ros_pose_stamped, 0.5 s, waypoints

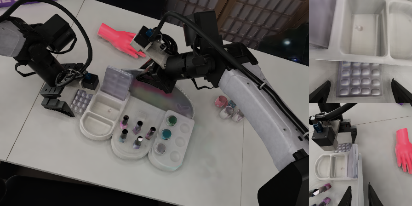R 405 -6 150, 9 67 -73, 99 -13 0, 23. L 349 142 18, -3 -57 -82, -100 5 1, 92. Camera 8 -13 711, 50 -6 -86, 24 -95 21
right_pose: {position: {x: 0.4051, y: -0.0060, z: 0.1498}, orientation: {x: -0.701, y: -0.612, z: -0.274, w: 0.241}}
right_gripper: {position: 0.0234}
left_pose: {position: {x: 0.3490, y: 0.1419, z: 0.0175}, orientation: {x: 0.659, y: -0.689, z: 0.205, w: 0.220}}
left_gripper: {position: 0.0918}

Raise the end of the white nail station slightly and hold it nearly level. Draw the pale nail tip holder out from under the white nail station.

right_pose: {position: {x: 0.4060, y: -0.0065, z: 0.1542}, orientation: {x: -0.699, y: -0.612, z: -0.282, w: 0.241}}
right_gripper: {position: 0.0000}
left_pose: {position: {x: 0.3490, y: 0.1419, z: 0.0172}, orientation: {x: 0.659, y: -0.690, z: 0.206, w: 0.219}}
